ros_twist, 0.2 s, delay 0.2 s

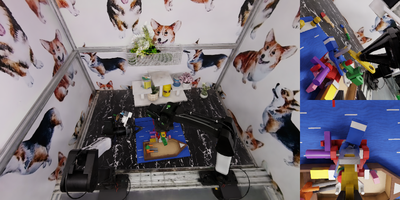R 242 -4 162, 24 1 -97, 9 -100 2, 7. L 249 132 166, 22 -96 -16, -55 -25 79, 17. Camera -145 74 863, 66 -1 -75, -3 -100 -2

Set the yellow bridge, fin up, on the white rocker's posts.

right_twist: {linear: {x: -0.002, y: 0.000, z: 0.000}, angular: {x: 0.00, y: 0.00, z: 0.00}}
right_gripper: {position: 0.000}
left_twist: {linear: {x: 0.000, y: 0.000, z: 0.000}, angular: {x: 0.00, y: 0.00, z: 0.00}}
left_gripper: {position: 0.016}
